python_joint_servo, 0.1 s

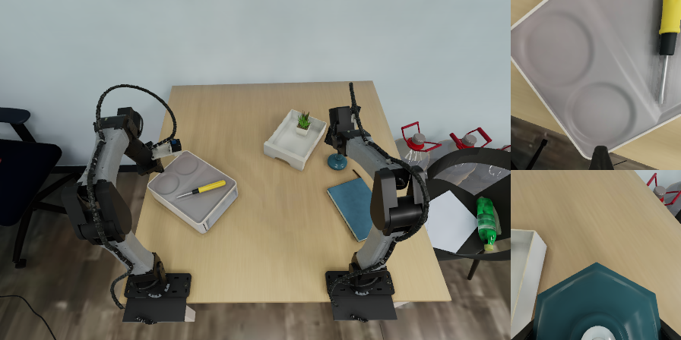R joints 8 99 73 -24 26 26, 460 -319 153, 63 -35 -69, -47 -89 2, 77. L joints 8 97 89 -76 13 76, 326 314 172, 13 -22 -97, -93 -36 -4, 0. Camera -195 -15 930, 56 2 -83, -1 -100 -3
right.servo_j([0.144, 1.735, 1.275, -0.415, 0.448, 0.451])
right.gripper.move(0.077)
left.servo_j([0.134, 1.686, 1.545, -1.334, 0.235, 1.324])
left.gripper.move(0.000)

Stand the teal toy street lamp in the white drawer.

right.servo_j([0.168, 1.699, 1.496, -0.652, 0.427, 0.421])
right.gripper.move(0.036)
